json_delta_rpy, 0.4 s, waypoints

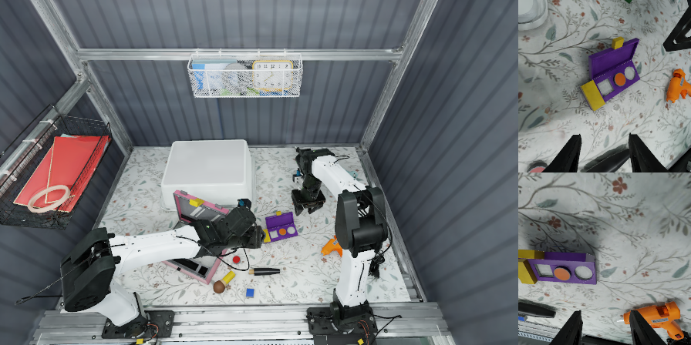R 324 -222 96, -14 8 -99, 21 -97 -11, 42. L 231 -52 106, 41 -49 -77, -26 -87 42, 43. Camera -133 -60 867, 64 0 -77, -2 -100 -1

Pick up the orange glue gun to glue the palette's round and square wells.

{"right": {"position": {"x": -15.2, "y": -62.9, "z": -8.7}, "rotation": {"roll": 11.0, "pitch": -5.9, "yaw": 10.1}, "grip": 0.48}, "left": {"position": {"x": -34.2, "y": 42.5, "z": -9.6}, "rotation": {"roll": 15.0, "pitch": 2.4, "yaw": 1.0}, "grip": 0.49}}
